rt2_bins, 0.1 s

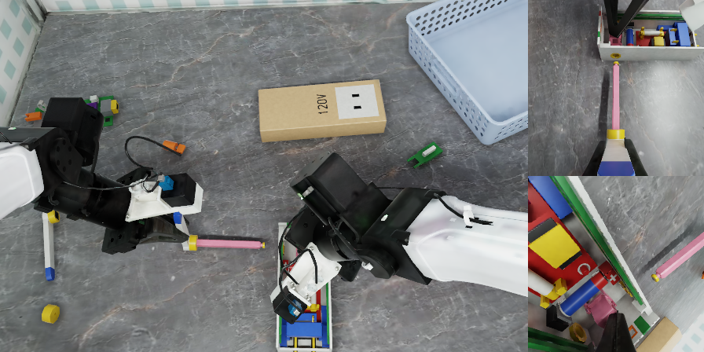R 247 22 42, 24 44 -86, 41 76 50, 0. L 245 193 92, 1 -62 -78, -100 -2 1, 16. Camera -1 5 713, 47 11 -88, 6 -99 -9

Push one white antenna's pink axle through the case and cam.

0 127 127 126 126 129 128 255 128 128 128 128 128 128 229
